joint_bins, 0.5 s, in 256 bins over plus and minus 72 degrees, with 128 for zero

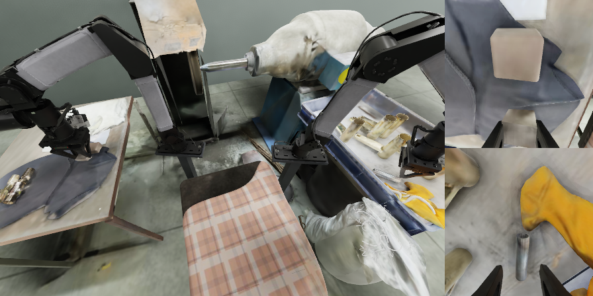R joints -105 97 62 -46 0 10, -79 -565 61, -3 -15 -99, -90 43 -3, 43. L joints 121 89 76 -68 1 103, -157 510 156, -6 13 -99, 31 -94 -14, 34. Camera -415 -9 559, 62 11 -78, 11 -99 -5

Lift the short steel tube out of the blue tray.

128 128 128 128 128 128 116 128 128 128 128 128 128 0
